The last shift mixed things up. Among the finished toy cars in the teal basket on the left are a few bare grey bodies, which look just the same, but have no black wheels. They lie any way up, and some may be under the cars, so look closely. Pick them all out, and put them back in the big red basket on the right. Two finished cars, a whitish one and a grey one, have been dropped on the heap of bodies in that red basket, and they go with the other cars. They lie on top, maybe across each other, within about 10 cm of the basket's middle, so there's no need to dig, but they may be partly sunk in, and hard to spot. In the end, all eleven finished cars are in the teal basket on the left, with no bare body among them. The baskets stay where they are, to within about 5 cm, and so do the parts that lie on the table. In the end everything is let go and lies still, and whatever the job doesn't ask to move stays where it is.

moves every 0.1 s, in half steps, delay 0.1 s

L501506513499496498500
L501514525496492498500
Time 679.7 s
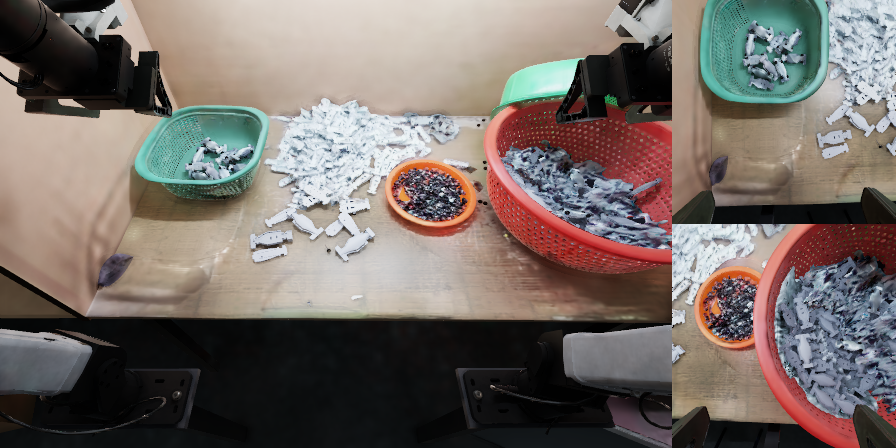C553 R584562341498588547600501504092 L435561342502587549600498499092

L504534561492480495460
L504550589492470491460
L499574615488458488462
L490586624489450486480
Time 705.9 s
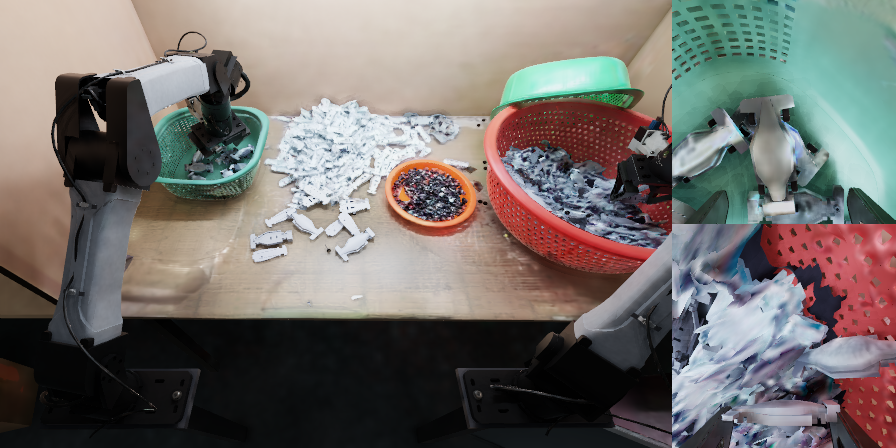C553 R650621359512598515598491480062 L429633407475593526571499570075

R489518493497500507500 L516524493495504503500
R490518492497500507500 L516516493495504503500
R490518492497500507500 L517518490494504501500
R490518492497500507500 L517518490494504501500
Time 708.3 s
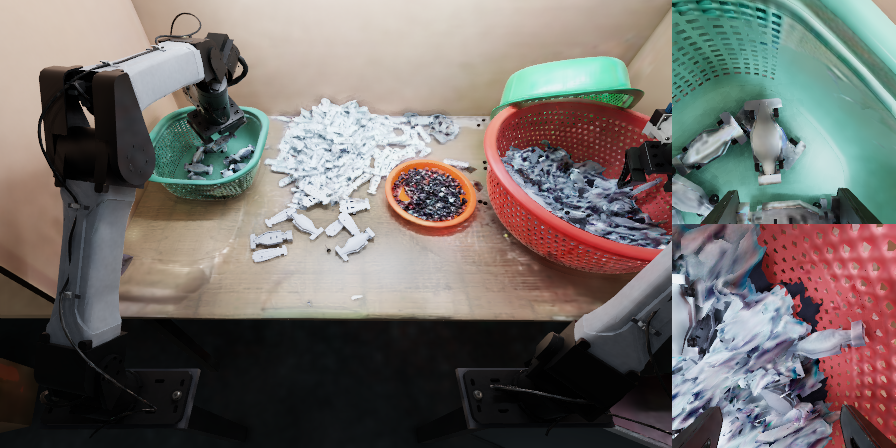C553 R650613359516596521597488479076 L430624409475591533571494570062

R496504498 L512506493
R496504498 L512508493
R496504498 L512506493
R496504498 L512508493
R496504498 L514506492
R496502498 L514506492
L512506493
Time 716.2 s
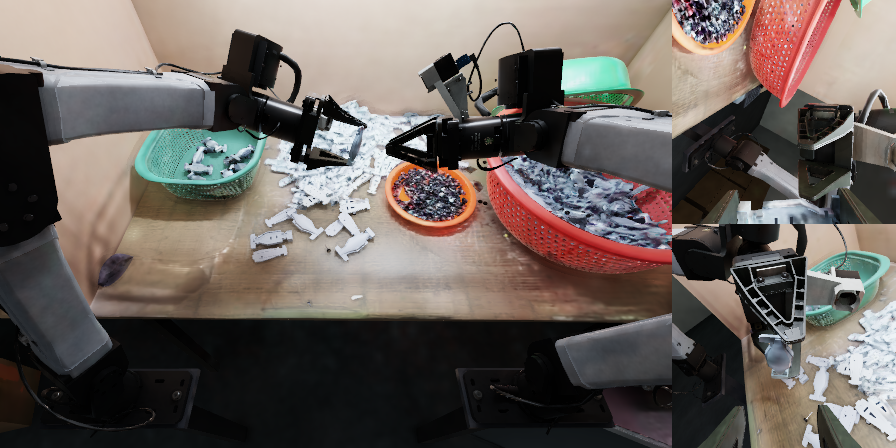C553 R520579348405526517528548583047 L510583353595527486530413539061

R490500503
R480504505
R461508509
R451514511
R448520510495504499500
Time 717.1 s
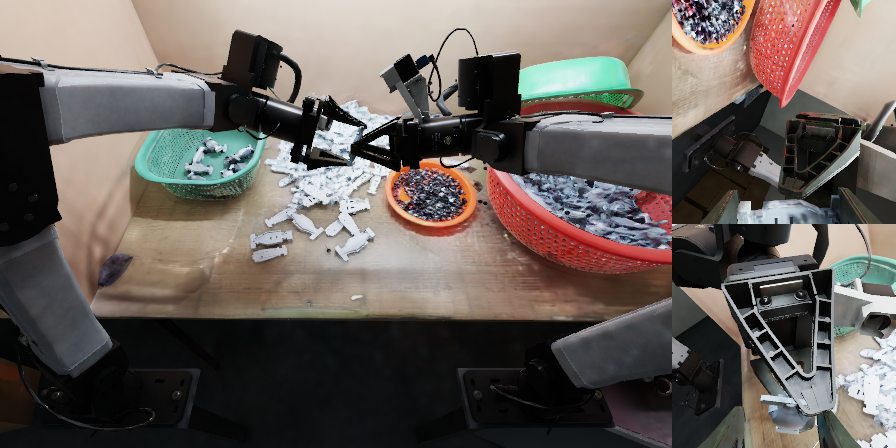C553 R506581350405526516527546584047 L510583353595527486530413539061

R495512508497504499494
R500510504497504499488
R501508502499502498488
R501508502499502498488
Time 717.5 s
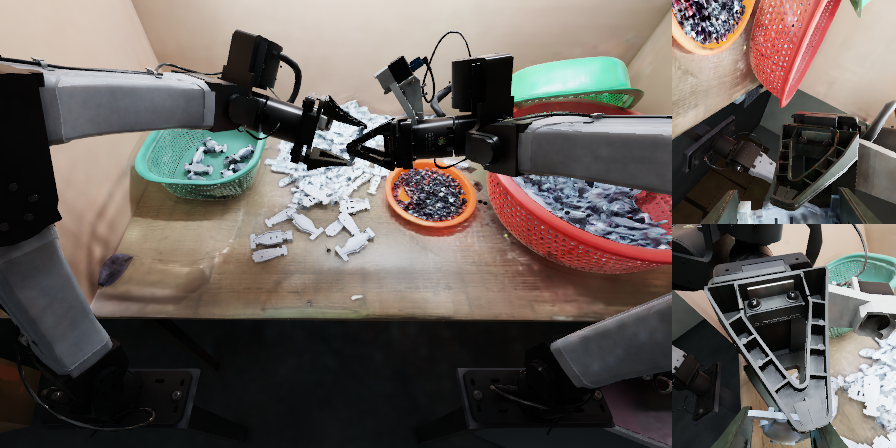C553 R505582351405526517528547584034 L510583353595527486530413539061

R500506500499502498488
R500506500499502498488
R500506500499502498488
R500506500500500500494
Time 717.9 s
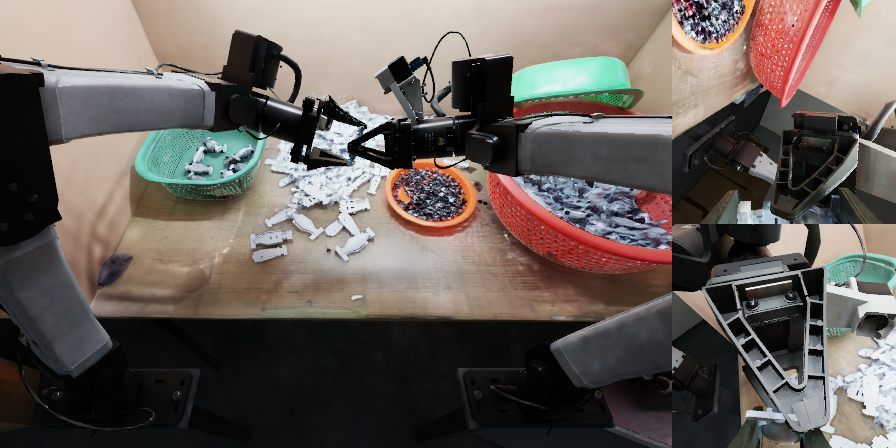C553 R505582351405526517528547584024 L510583353595527486530413539061

R500506500500500500494
R500506500499502498494
R500506500499502498504
R500506500
R500506500
R500506500
R500506500
R502506499
R502506499
R501506497
R501506497
R501506497
R501504497
R501504497
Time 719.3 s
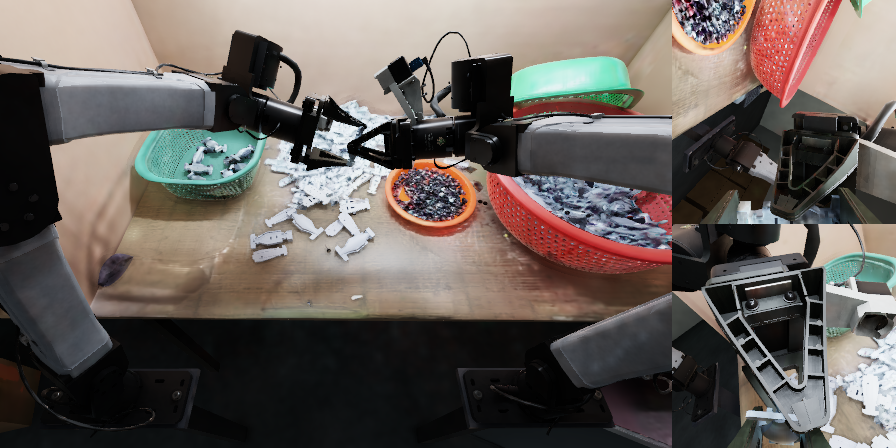C553 R505582351405527518529547583024 L510584353595527486531413539061

R501504497
R501504497
R501504497
R501504497
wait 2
L500496500
L500496500
L500496500500498500519
L500494500500498500519
L500496500500498500511
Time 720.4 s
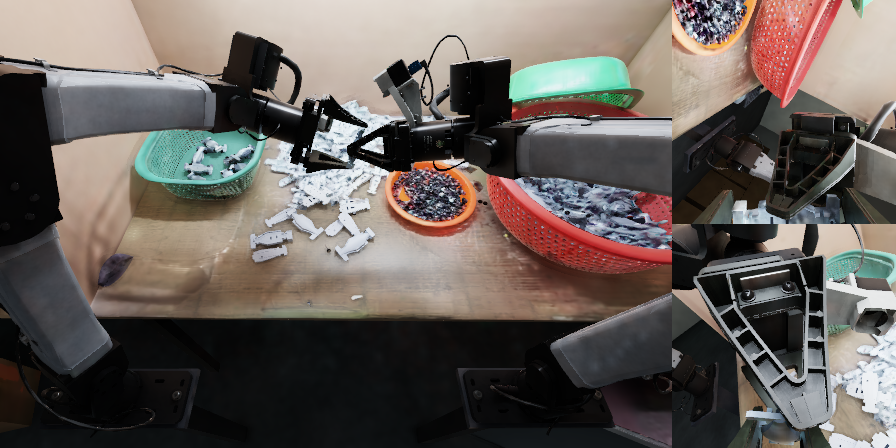C553 R505583350406528518530548583024 L510584353595527486530413539074

R502490503
R501488502
R501488502
R505488501 L497496499
R510486501 L493496500
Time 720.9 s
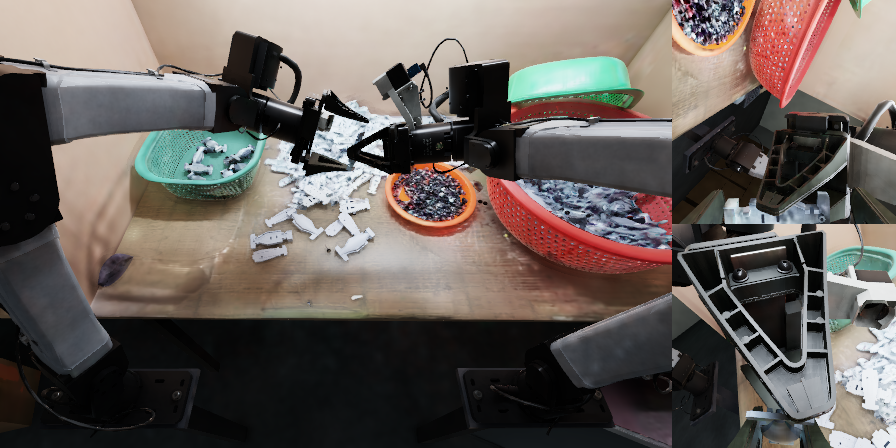C553 R505584350406528518530548582024 L510584353595527486530413539079

R528482504 L478494506502498503500
R548478506503502501500 L462492511
R574472530508514498500 L445492537516492511495
R591462551513522495500 L429488565530486515495
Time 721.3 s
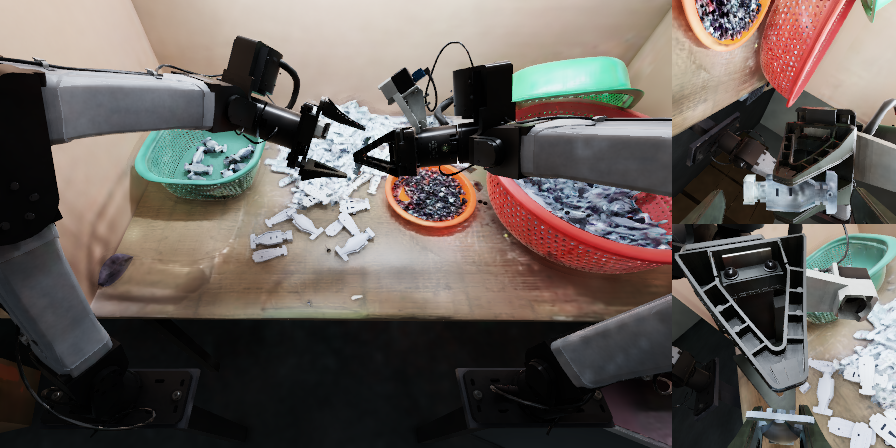C553 R511586351407532520534552578024 L506587352594532485535418546077

R610466579515536486500 L417500596551484530500
R622466604518548480500 L410524614562482545500
R639468613519556473500 L391550618566490563500
R653478612514560468500 L373572615561494575500
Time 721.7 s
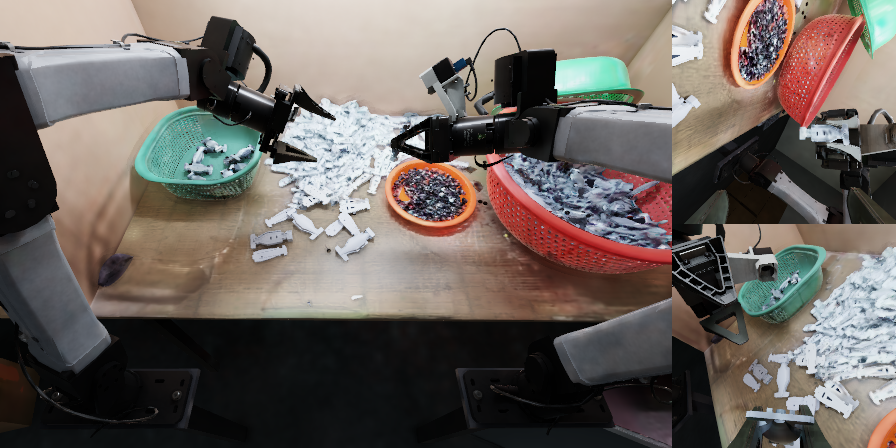C553 R530586363418541540556548567024 L492589365586551500548420536075

R668486602507562465500 L352574600557508585500
R676492593504562463500 L338566587551518590500
R686498578499560463500 L323554563542532594500
R692498565498560462500 L313546549534542596500
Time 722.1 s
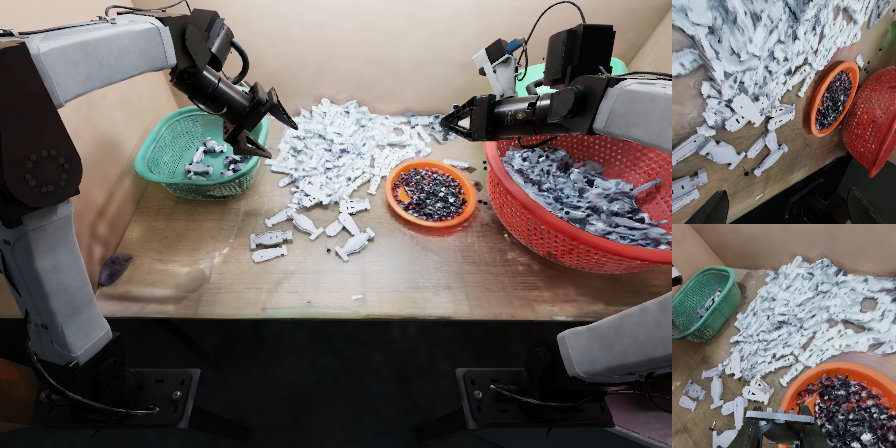C553 R556587375443554562582537543024 L470600375558581508579442521075

R694496545495558461500 L304534526521552594500
R694494529493556460500 L297524511510560592500
R699492510488556461500 L311522503499560580500
R703490498485556460500 L328524500488560570500
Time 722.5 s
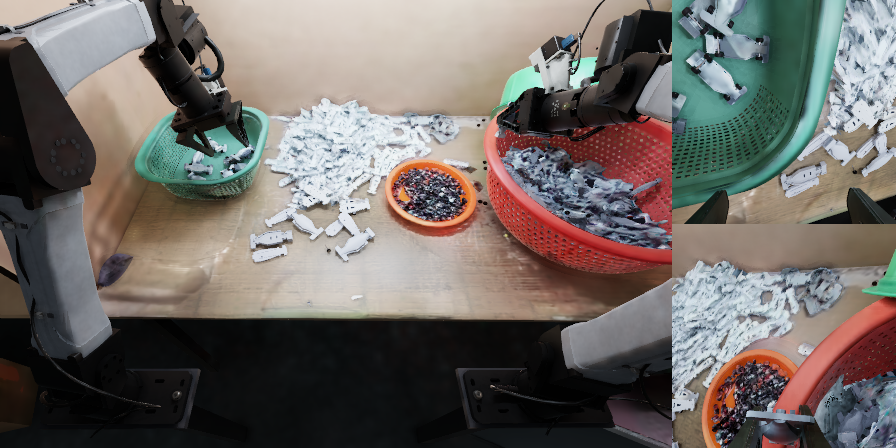C553 R585589378475568569597523513024 L441604374520598500598480498075

R706488478484556461500 L367548507482546552500
R704486463481554460500 L399568514480536537500
R697486443477552462500 L429578514482522525500
R691484433474550464500 L447576513483512515500
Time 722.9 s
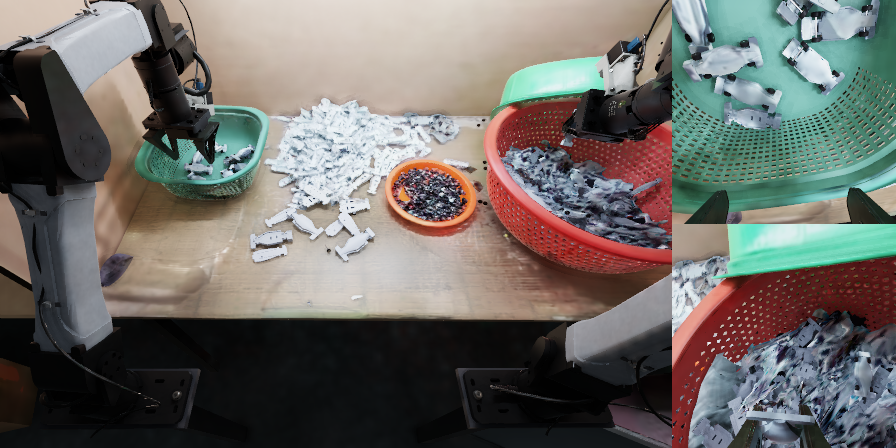C553 R611590373504577564599507485024 L427613375500599488598498482075

R668498435473544470500 L462554511489506509500
R648512444474538476500 L470540513494502506500
R615544466476526487500 L478518513
R593566484478518494500 L481506511
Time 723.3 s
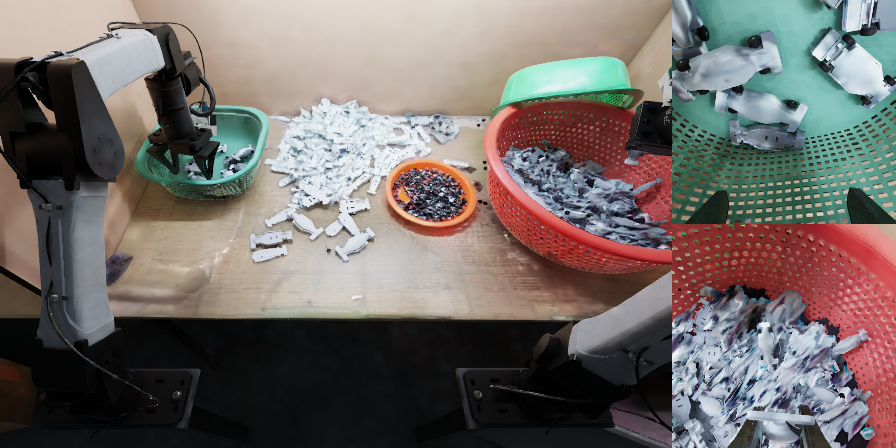C553 R637594361528585545592490462024 L424622375497598481598499479075

R570576500482510501500 L481502511
R559572509488508503500 L481502511
R548544511495506499500 L481502511
R541524510499504498500 L481502511
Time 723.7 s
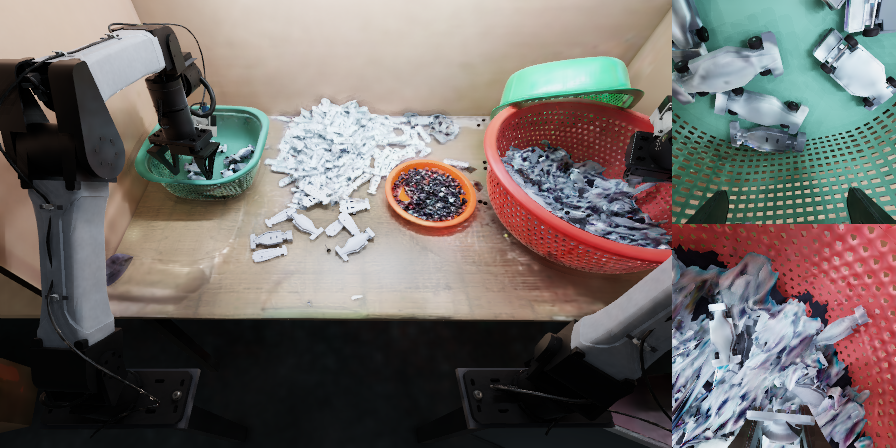C553 R642608361525590534591490459024 L424622375497598481598499479075

R534502510 L481502511
R531494509 L481502511
R529488510504502495500 L485502506
R529486510504502495500 L490502503
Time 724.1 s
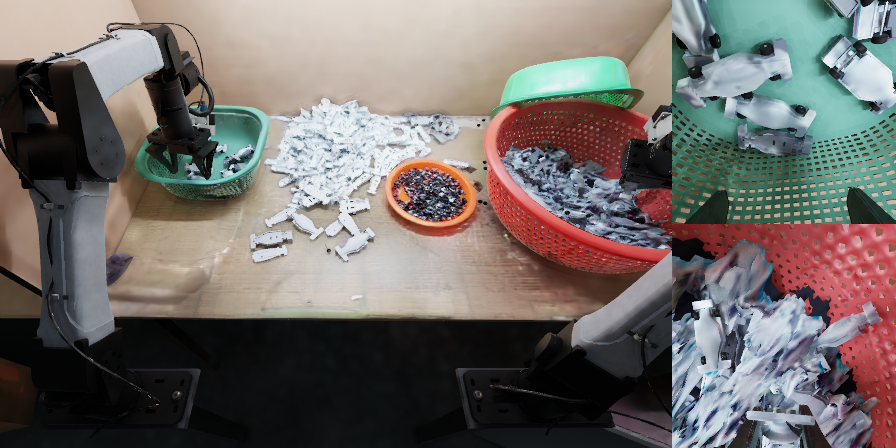C553 R643612361525591532591490459024 L422623376496598481598501479075

R529486510504502495500
R528486509504502495500
R527488507504502495500
R527488507504502495500
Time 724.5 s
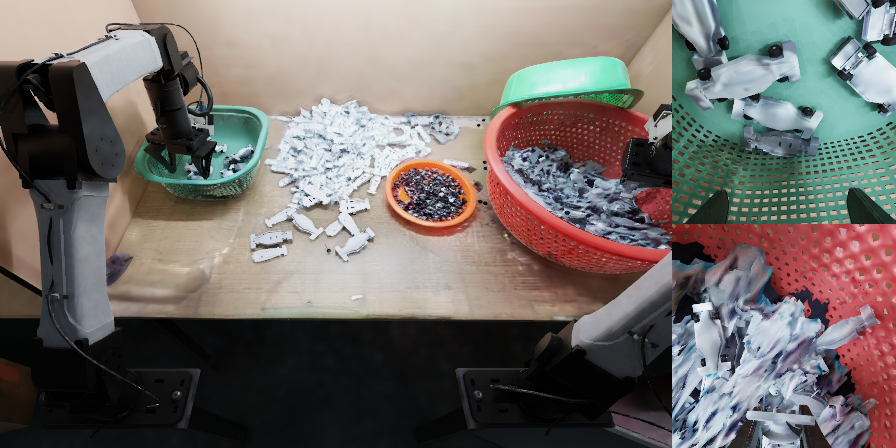C553 R643611361525591533591490459024 L421623376495598482598501479075

R526488508504502495500
R526488508504502495500
R527488507504502495500
R526488508504502495500
R526488508504502495500
R526488508504502495500
R526488508504502495500
R526488508505502497500
R523490507
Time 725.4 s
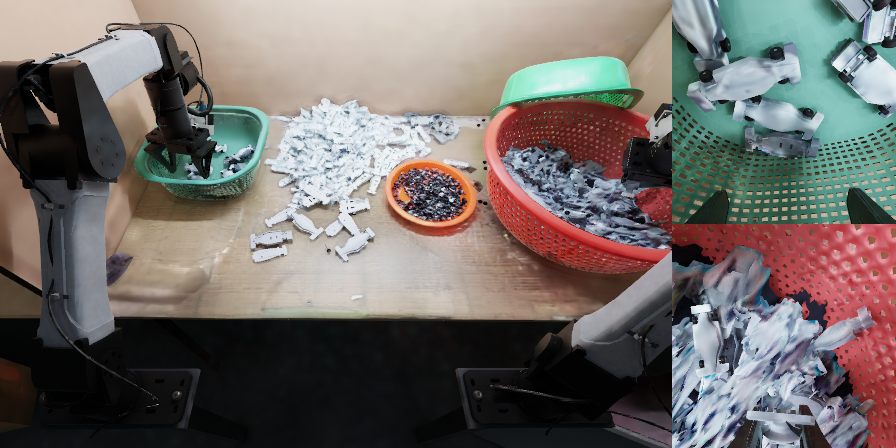C553 R645611361526591533590489459024 L421623377495598482598501479075

R515494505
R510496506
R509496504
R509496504
R509496504
R509496504
R509496504
R508496505
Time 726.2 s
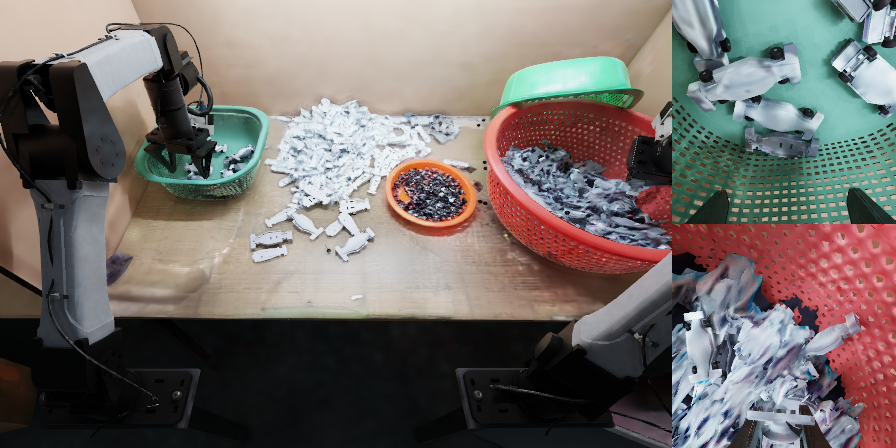C553 R646610361527590533590489458024 L421623377495598482598501479075

R504498502
hold
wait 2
R502508503 L499510498497506499500
R503516505 L497520499495512499500
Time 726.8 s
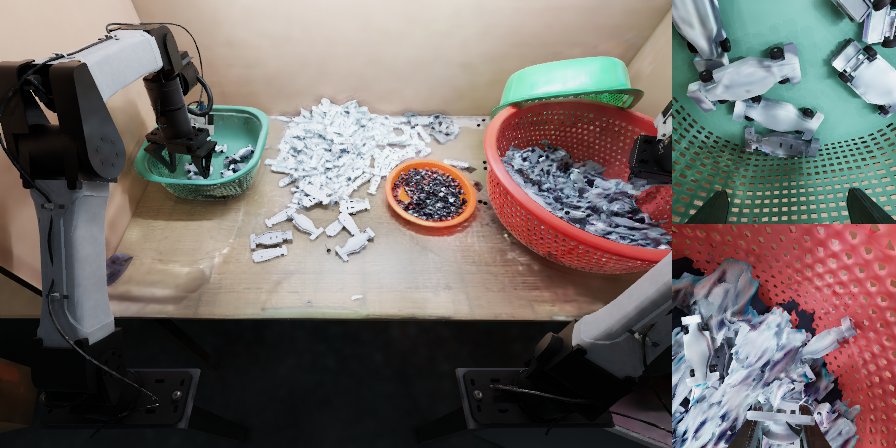C553 R647610362528590534590488458024 L421623377495598482598501478075

R505536509497500502500 L496538498491516496500
R504554507494500506500 L495552499488518495500
R504562507492500507500 L496556498488514495500
R504558507494500506500 L500554500492510498500
